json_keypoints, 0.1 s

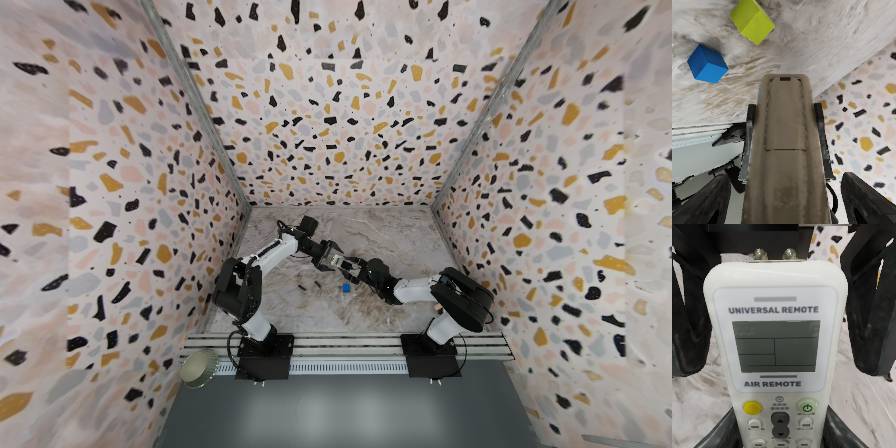R 284 12 132, 61 74 -28, 76 -45 48, 48. L 272 40 177, -9 -79 -60, 75 -45 48, 75. Camera -139 49 877, 66 -1 -75, -1 -100 0
{"right": {"points": [210.3, -76.7, 165.5, 258.3, 26.9, 115.2, 309.8, -3.5, 147.9]}, "left": {"points": [283.1, 134.8, 248.6, 307.2, 18.0, 199.5, 236.4, 61.1, 153.6]}}

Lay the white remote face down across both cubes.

{"right": {"points": [210.1, -76.5, 165.6, 274.6, 17.3, 125.6, 293.5, 6.1, 137.6]}, "left": {"points": [282.9, 134.9, 248.4, 291.9, 27.3, 189.5, 251.4, 51.9, 163.3]}}
